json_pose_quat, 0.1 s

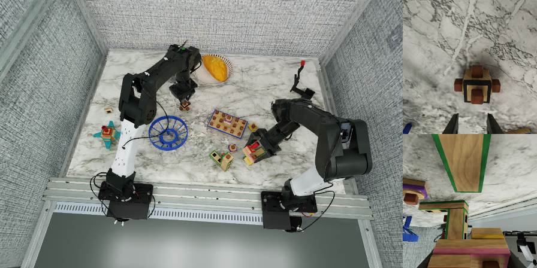R 158 -165 90, -36 59 -72, -84 -54 -3, 63. L 401 119 73, -4 2 -100, 67 -74 -5, 27. Camera -173 11 865, 46 3 -89, 6 -100 0
{"right": {"position": [0.158, -0.165, 0.090], "rotation": [0.191, -0.818, 0.438, 0.319], "gripper": 0.063}, "left": {"position": [0.401, 0.119, 0.073], "rotation": [0.019, -0.932, -0.361, 0.016], "gripper": 0.027}}

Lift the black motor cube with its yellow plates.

{"right": {"gripper": 0.021}, "left": {"position": [0.406, 0.118, 0.059], "rotation": [0.004, -0.931, -0.366, 0.003], "gripper": 0.026}}
